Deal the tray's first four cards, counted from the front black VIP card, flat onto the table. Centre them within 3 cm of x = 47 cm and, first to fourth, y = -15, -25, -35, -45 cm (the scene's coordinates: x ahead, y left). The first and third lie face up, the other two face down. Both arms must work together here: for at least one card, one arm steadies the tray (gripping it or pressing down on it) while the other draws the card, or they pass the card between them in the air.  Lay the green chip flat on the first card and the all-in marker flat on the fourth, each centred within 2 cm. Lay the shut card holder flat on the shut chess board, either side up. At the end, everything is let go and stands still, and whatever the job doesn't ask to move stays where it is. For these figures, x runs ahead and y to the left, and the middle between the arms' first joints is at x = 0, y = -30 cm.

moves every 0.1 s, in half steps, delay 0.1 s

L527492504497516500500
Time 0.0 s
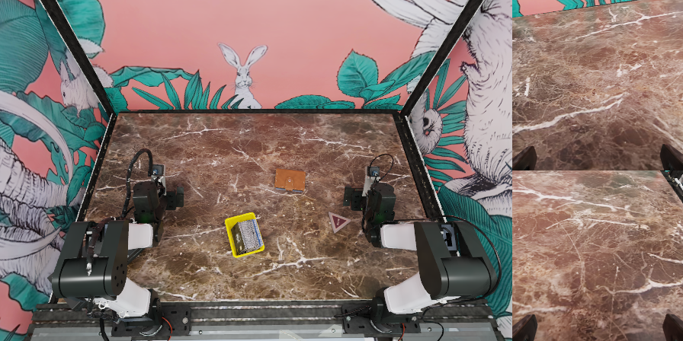C557 R591712372514550586599488491095 L429710374495548587599511500095

L556484507495530503500
L582478512495542503500
L596464521496550505500
L596464524498552506500
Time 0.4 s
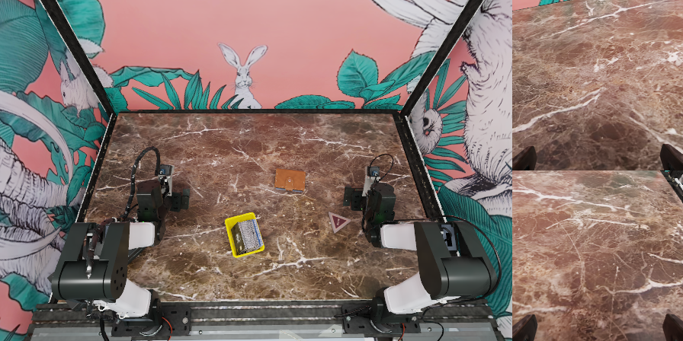C557 R591712372514550586599488491095 L437711374505552585599510487095

L596470518496554505500
L597476514495554506500
L598480512493554505500
L601484512493554505500
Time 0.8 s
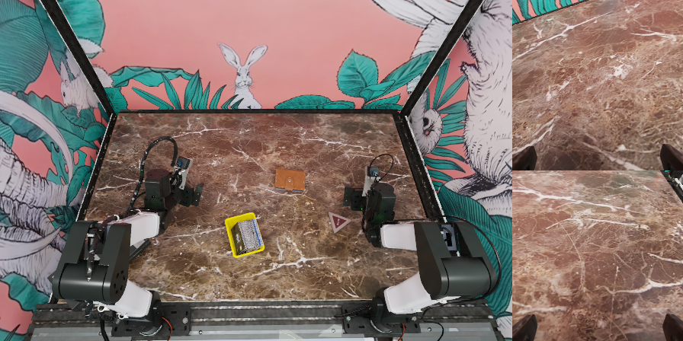C557 R591712372514550586599488491095 L451707377525554580592511463095

L601492509491554505500
L597498507489554507500
L599496505489556507500
L597496504491556505500
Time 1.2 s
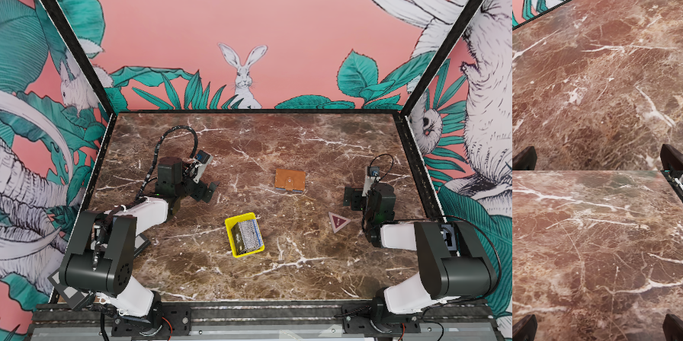C557 R591712372514550586599488491095 L465705379543558569580511441095

L597496501489556504500
L598498499489556504500
L597498498489556504500
L596500495489556504500
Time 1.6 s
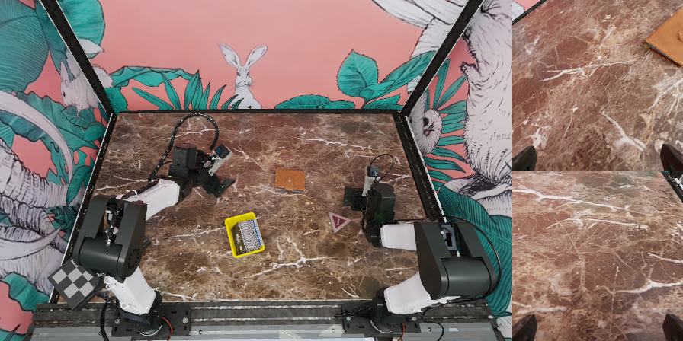C557 R591712372514550586599488491095 L480704382557562554562510422095

L596500492487556503500
L594500491486556504500
L594502488486556504500
L592504484485556503500
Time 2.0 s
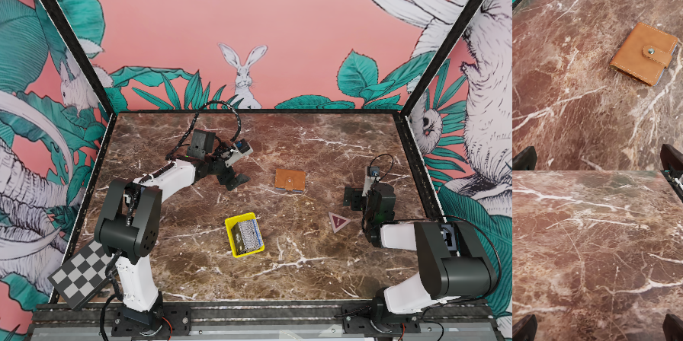C557 R591712372514550586599488491095 L495703385567565536540509409095

L590506480485556503500
L558508475485542503500
L553508473485540503500
L545508472485536503500
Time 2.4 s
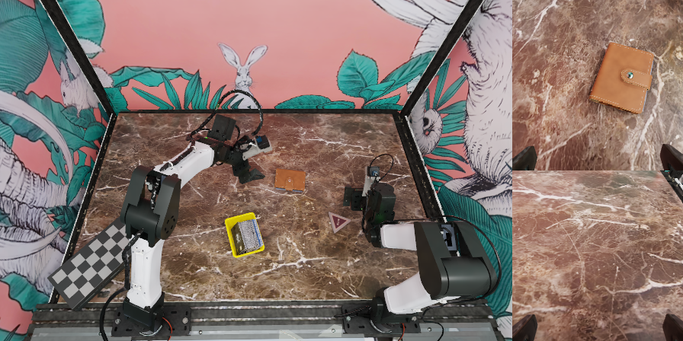C557 R591712372514550586599488491095 L508703387572567518519506402095

L553504481487536500500
L538508474487530500500
L532510469486526499500
L527510473486524499500
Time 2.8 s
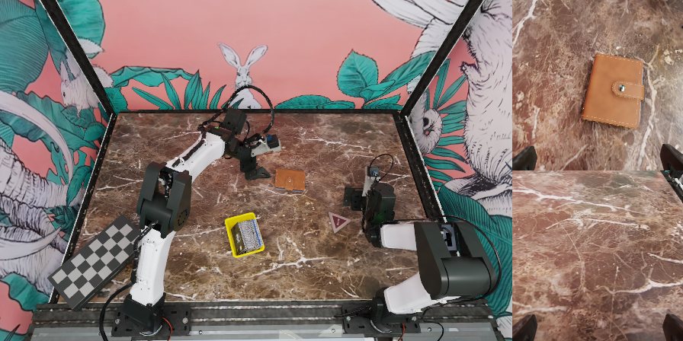C557 R591712372514550586599488491095 L515704387572569506504504400095

L528506479488522498500
L528508479488522498500
L526508474488520498500
L523506475488518498500
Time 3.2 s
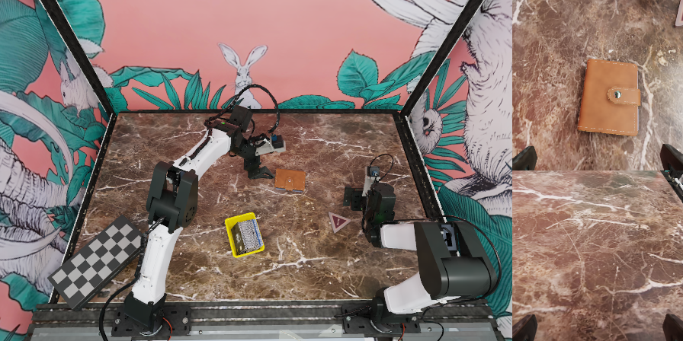C557 R591712372514550586599488491095 L518704388572570500497503400095

L522506476487518497500
L520504478487516497500
L516504477487514497500
L509506473487510497500
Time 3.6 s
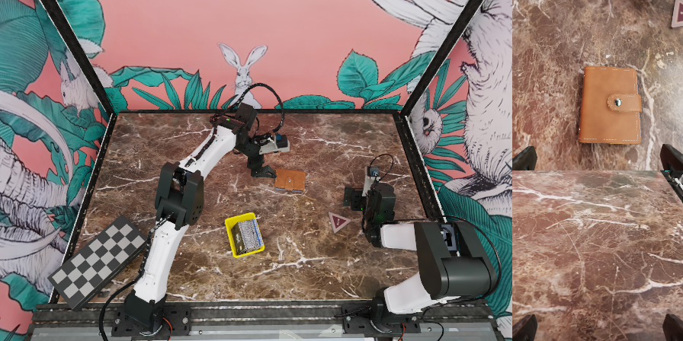C557 R591712372514550586599488491095 L521705388571570496492502400095

L506504474490508497500
L506500477491508495500
L508500478491508495500
L508500478491506495500
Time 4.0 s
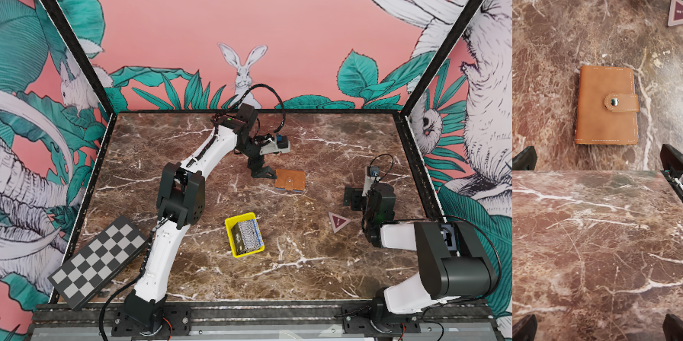C557 R591712372514550586599488491095 L521705388571570494491501400095

L507500482493506497500
L504502488494504498500
L502502494
hold
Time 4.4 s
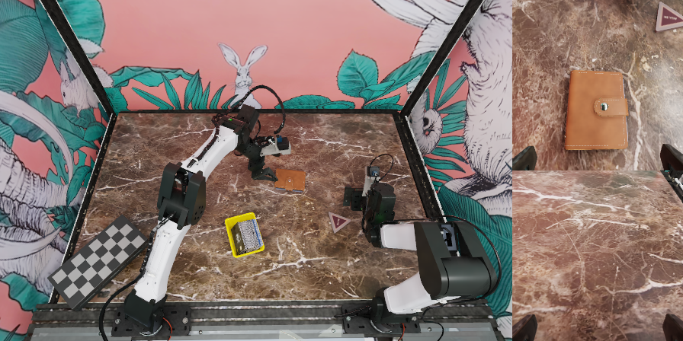C557 R591712372514550586599488491095 L522705385572569489488497401095

hold
L500498503
L499498504
hold
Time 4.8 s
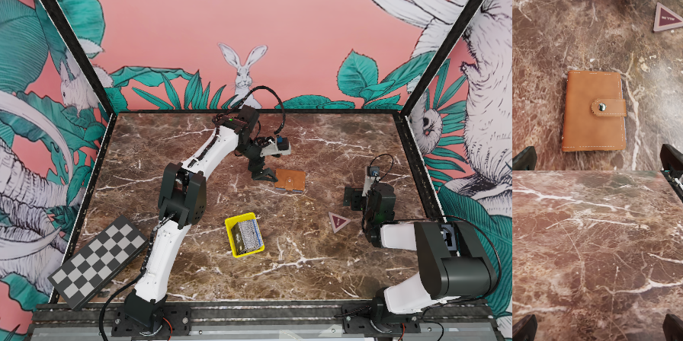C557 R591712372514550586599488491095 L522705385572569489488497401095

hold
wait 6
L517514498
L533528494
L549540493
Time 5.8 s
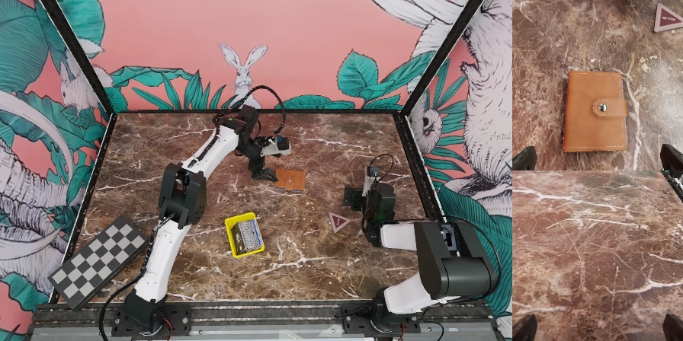C557 R591712372514550586599488491095 L522705385572569489487497401095

L559548491
L555550493
L544548499
L532542505
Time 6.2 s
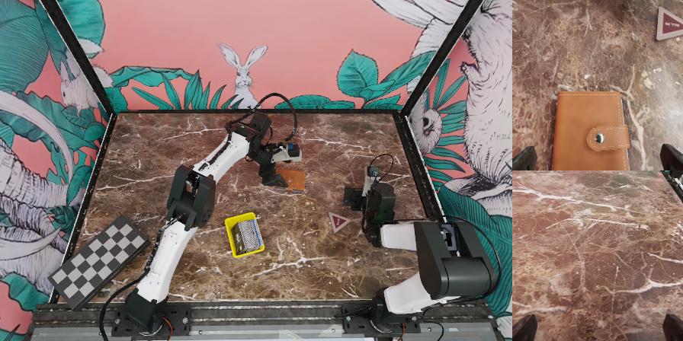C557 R591712372514550586599488491095 L531711382572568486485497401095

L517540508503494503500
L507534511505494504500
L501532511505496504500
L500532510502496504500
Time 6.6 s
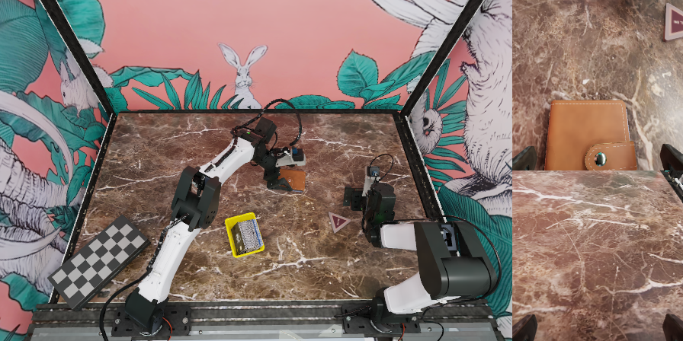C557 R591712372514550586599488491095 L534715382573567487485497401095

L499536507502496504500
L498534506502496504500
L498526506503496503500
L498522506503496503500
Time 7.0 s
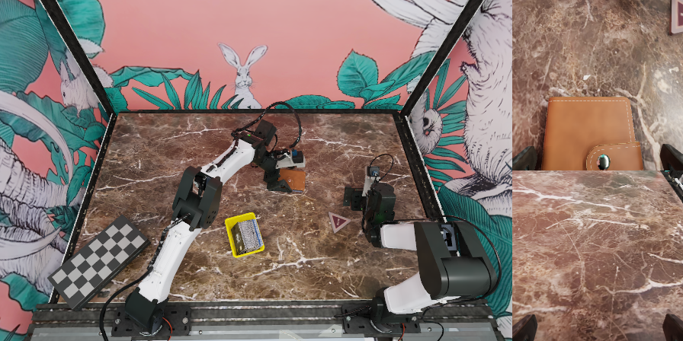C557 R591712372514550586599488491095 L535719382573567487485497401095

L498522506502496504500
L498518506502496504500
L498516506502496504500
L498516506502496504500
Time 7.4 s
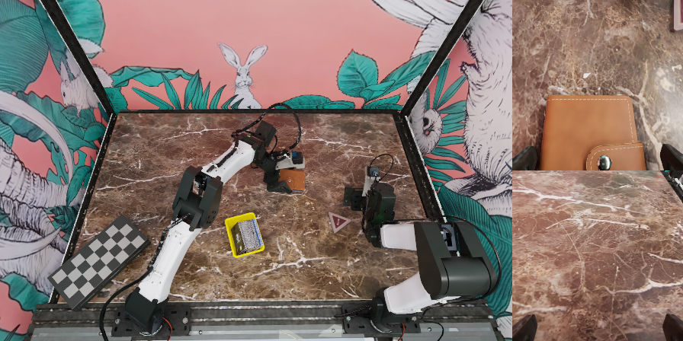C557 R591712372514550586599488491095 L535719382573567487485497401095

L498514506502496504500
L498514506502496504500
L497514503502496504500
L497512500
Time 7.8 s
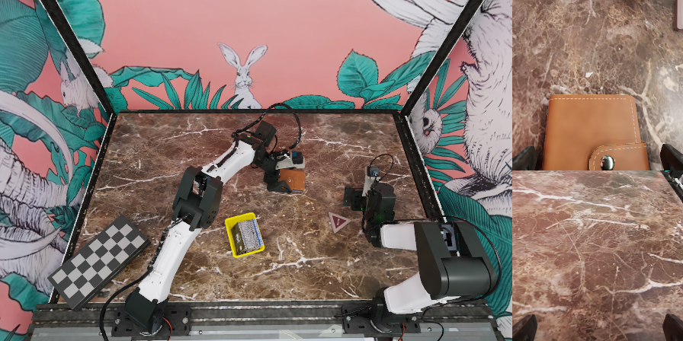C557 R591712372514550586599488491095 L535720383572568488486498401095

L497508500
hold
hold
hold
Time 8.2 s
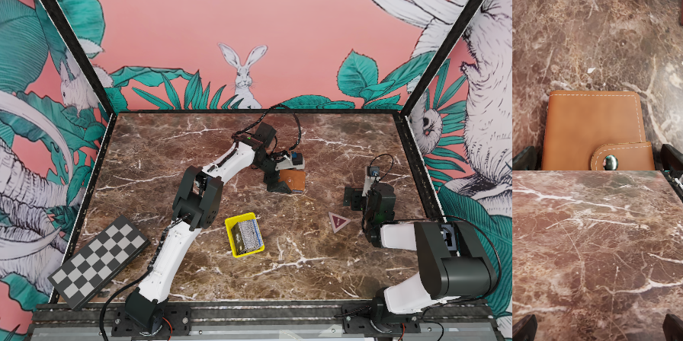C557 R591712372514550586599488491095 L534721383572568489486498401095

L498500499499498502474
L500502497499498502474
L498502496497500503486
L497502495497500503490
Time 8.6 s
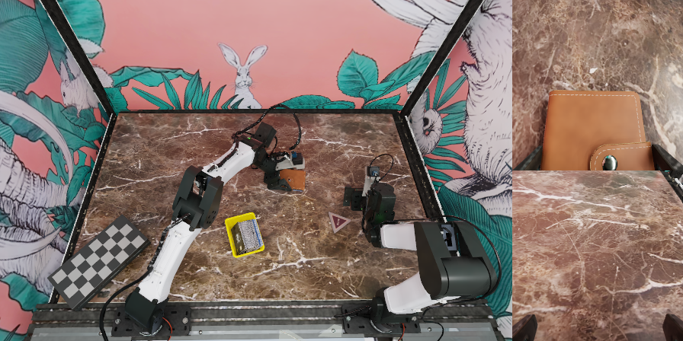C557 R591712372514550586599488491095 L535721383572568489487499401079

L497502495497500503490
L497502495497500503490
L498500496
L498502496
L498500496
L498500496
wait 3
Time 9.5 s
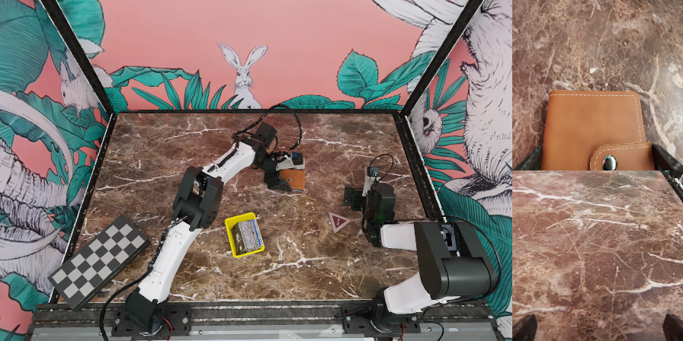C557 R591712372514550586599488491095 L535721383572569490487499401079

hold
hold
hold
L500482500
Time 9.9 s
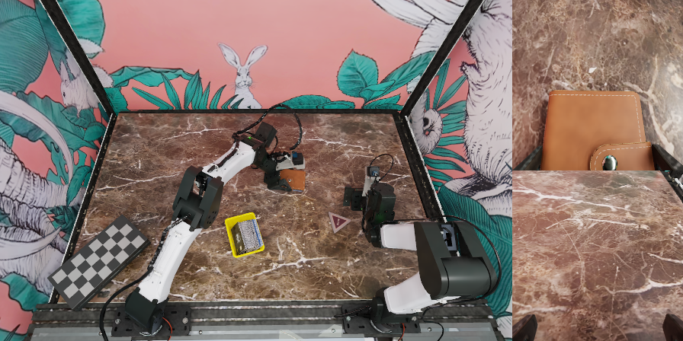C557 R591712372514550586599488491095 L534721383571569489487498401079

L500462500
L483442496500488497490
L468426495505474494490
L450418488508464493490
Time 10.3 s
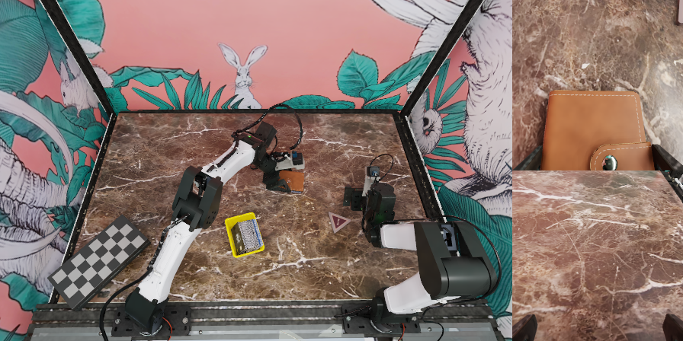C557 R591712372514550586599488491095 L532720380569571487490493401079

L444410496515458491490
L449408515524456486490
L449406528531454481490
L447406534533452481490
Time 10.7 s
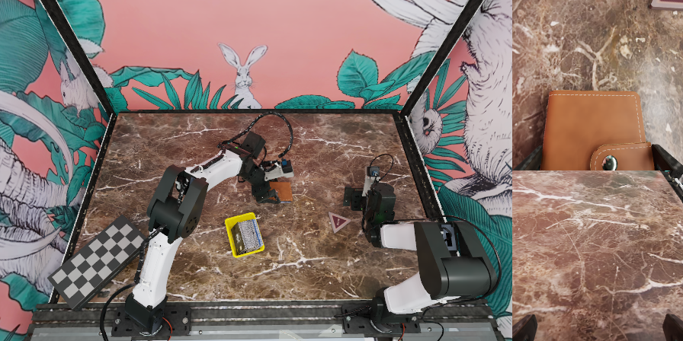C557 R591712372514550586599488491095 L520717369565576494509485402079

L447406531533452481490
L448408530533454481490
L446412529533454481490
L445416527533454481490
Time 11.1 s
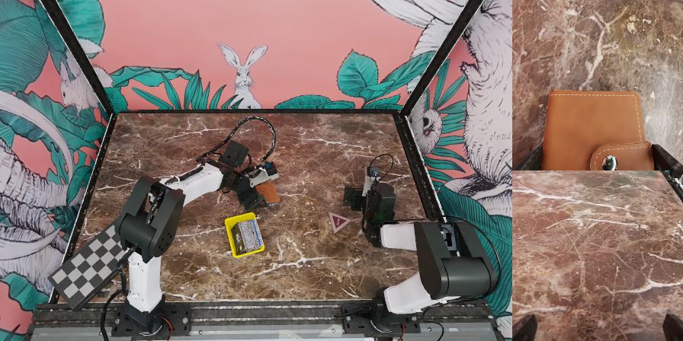C557 R591712372514550586599488491095 L508713364562578511531488406079

L440420526534454484490
L440420524534454484490
L440420524533454485490
L437424521533454485490
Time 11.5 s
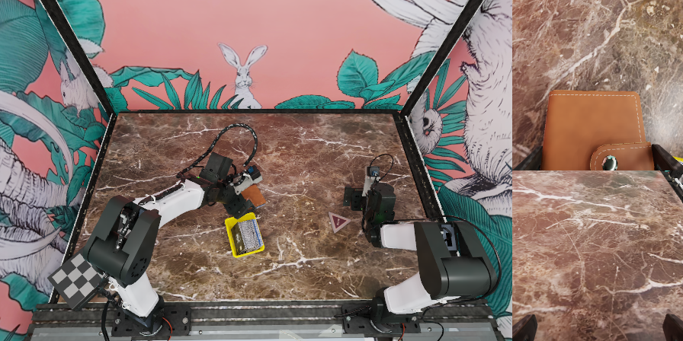C557 R591712372514550586599488491095 L494710358556578528554492416079

L437426521533454485490
L434430519531454487490
L432432517531454487490
L431434516530454488490
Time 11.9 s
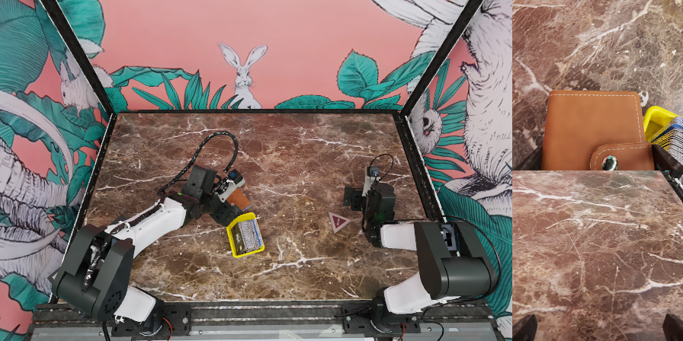C557 R591712372514550586599488491095 L484707353548579539569494428079

L429436515530452488490
L429440512529452490490
L425446504525454492490
L423452500522454492490
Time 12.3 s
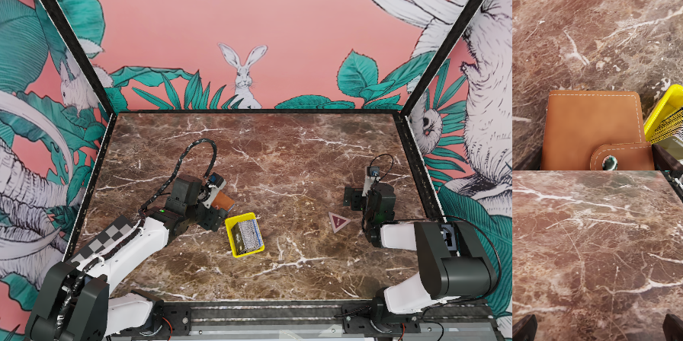C557 R591712372514550586599488491095 L472703349537577553583498444079

L420454497522454492490
L420458494521454493490
L418462493519452495490
L418462493519454495490
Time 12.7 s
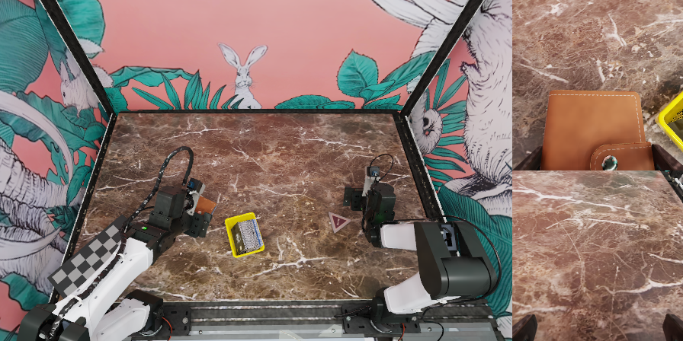C557 R591712372514550586599488491095 L458701343523576562594499466079

L418466490519454495490
L416468489518454497490
L419468489520454498490
L418470488518454499490
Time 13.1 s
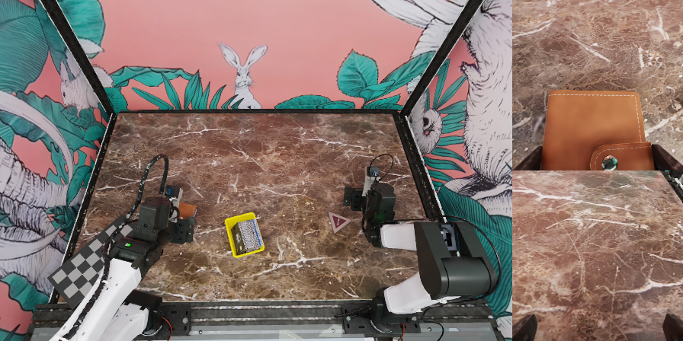C557 R591712372514550586599488491095 L447700338510575565599500486079

L416472486518454499490
L413474487517454501490
L414476485517456501490
L416476486517456501490
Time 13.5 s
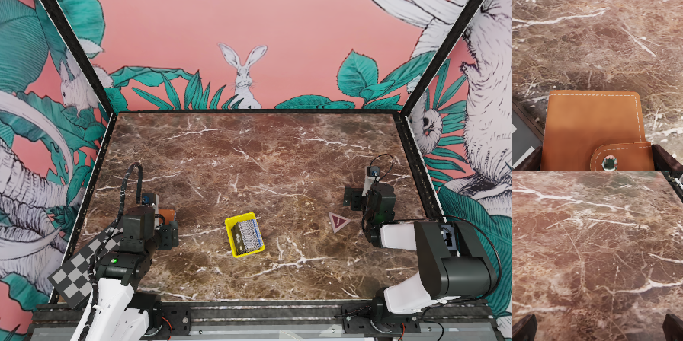C557 R591712372514550586599488491095 L434698332493574567600501509079

L417476485517458501490
L417476485517458501490
L416476486517460504490
L419476486519462505490
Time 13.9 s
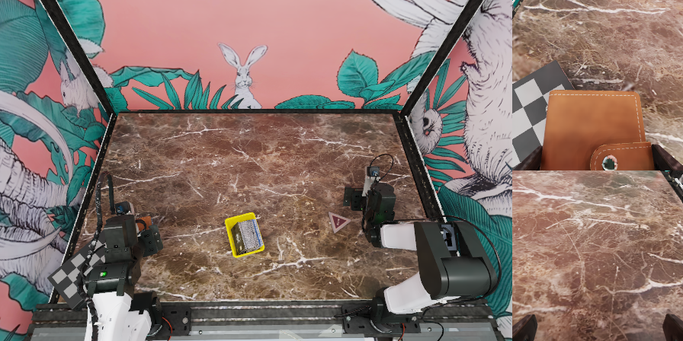C557 R591712372514550586599488491095 L420699325477575562594501534079

L422478489519466505490
L421478490519468508490
L421476493521470509490
L445474507520484511490
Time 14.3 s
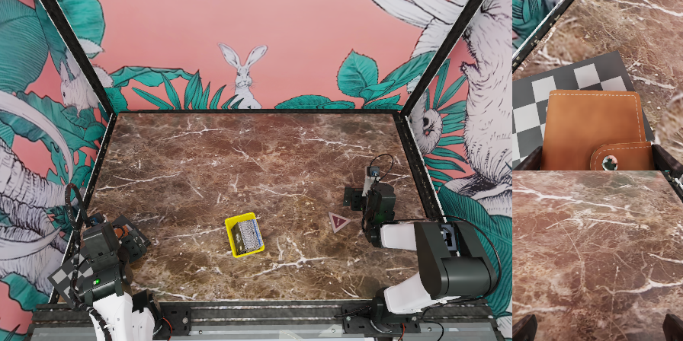C557 R591712372514550586599488491095 L408700318463576553582501557079

L446472513520486513490
L445470517522488515490
L437472514520484516490
L445468520522490518490
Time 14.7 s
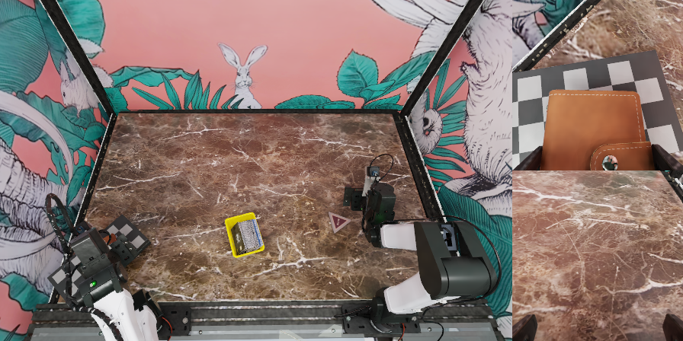C557 R591712372514550586599488491095 L402702313457577547574500567079

L452468528522494520490
L453468529522494520490
L452470528522492520490
L453470526522492520490
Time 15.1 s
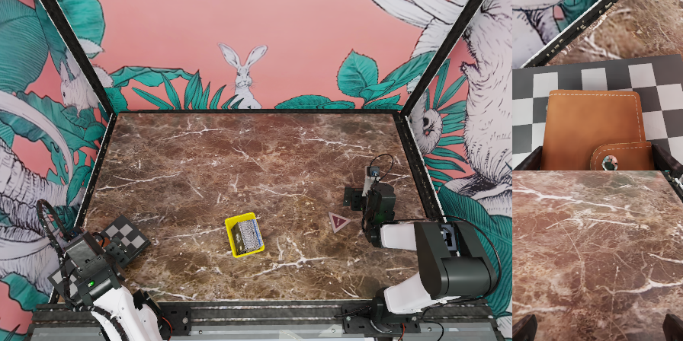C557 R591712372514550586599488491095 L398704312454578544570500572079

L452468525522492520490
L452466525522492520490
L452466525522492520490
L455466528521492522490
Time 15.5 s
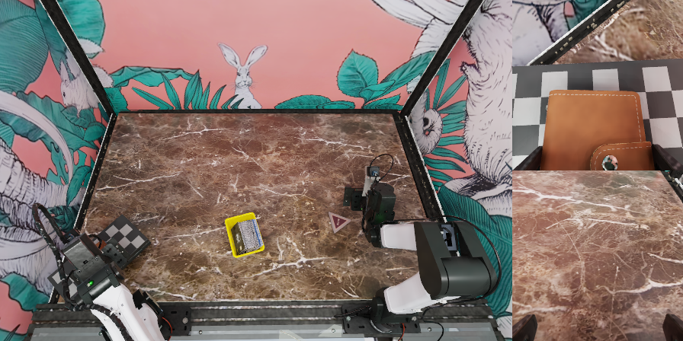C557 R591712372514550586599488491095 L396706311452578541566501575079

L459462529521496522490
L461460530521496522490
L463458530521498522490
L465460528521498522490
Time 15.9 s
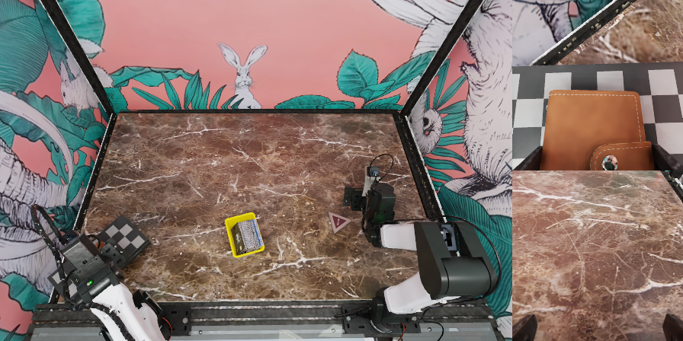C557 R591712372514550586599488491095 L395706311452577541565501576079

L465460528519498521490
L466460526519498521490
L466460526519498521490
L471462523518498519490
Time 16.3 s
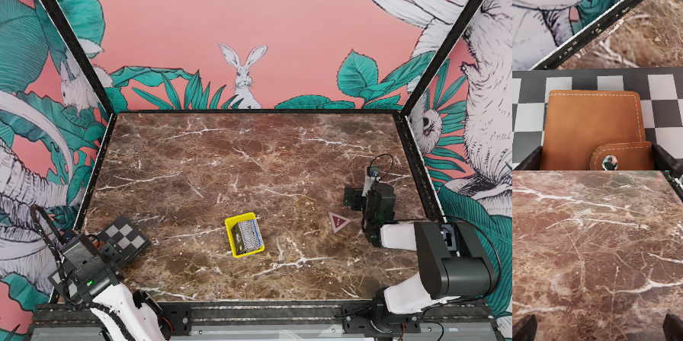C557 R591712372514550586599488491095 L394705311450576542565500576079

L475468521516500515490
L481472518513500513490
L486478514508500509490
L494486511506502505490
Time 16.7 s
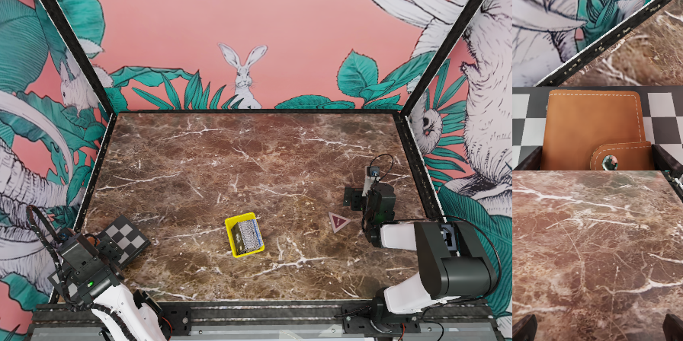C557 R591712372514550586599488491095 L391702313445570546564500577079

L498492506
L499496504
hold
hold
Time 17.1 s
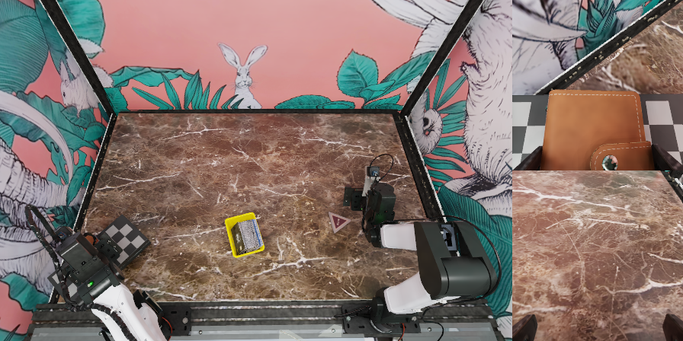C557 R591712372514550586599488491095 L390701314444569547564500577079

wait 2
L502518501
L499532502
L499540502
L499538502
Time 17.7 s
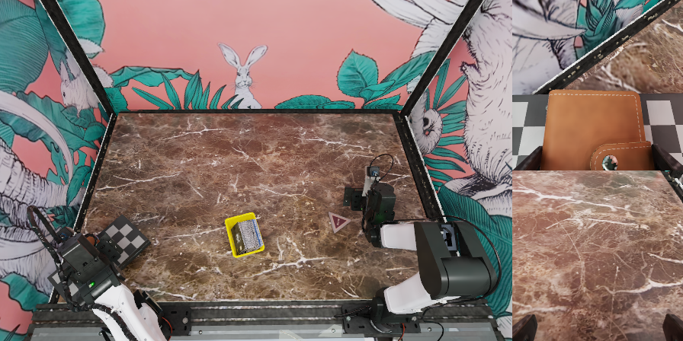C557 R591712372514550586599488491095 L390704314444569547564499577079

L495526503
L495520503
L495514503
L496514502
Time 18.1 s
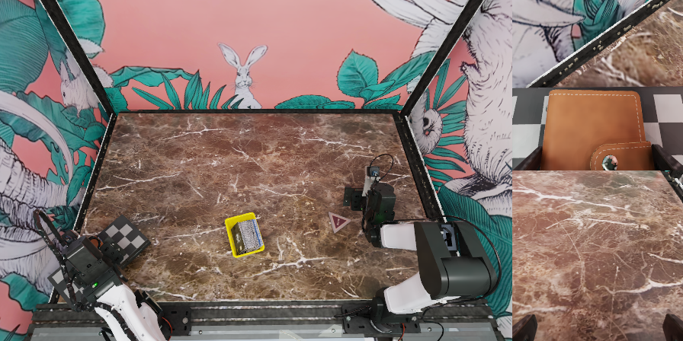C557 R591712372514550586599488491095 L390708314445569547564499577079

L497516500
L498518499
L498516499
L498512499
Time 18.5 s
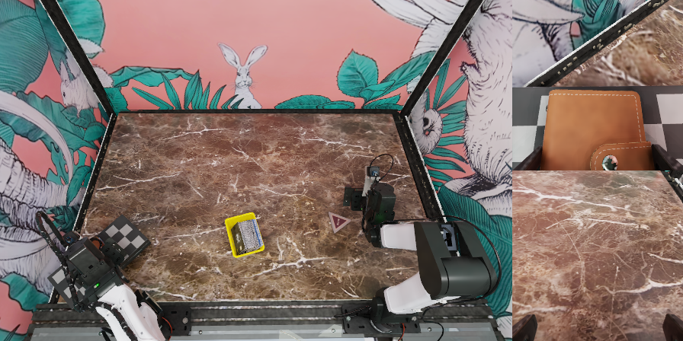C557 R591712372514550586599488491095 L390710315445569547564499577079

L498510499
L500508497
L500508497
L500506497
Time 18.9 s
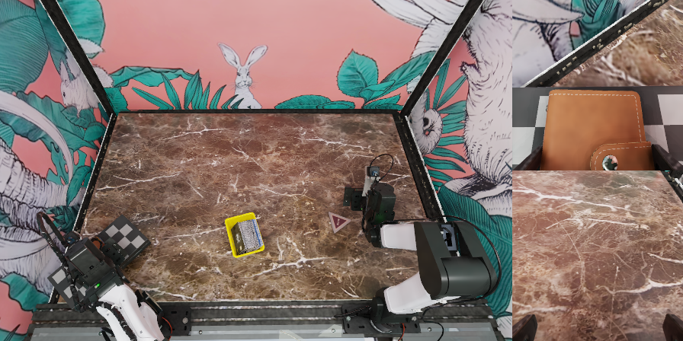C557 R591712372514550586599488491095 L390711315444568547564499577079

L500508497497500500514
L501508496497500500512
L501506496498500499509
L503508497
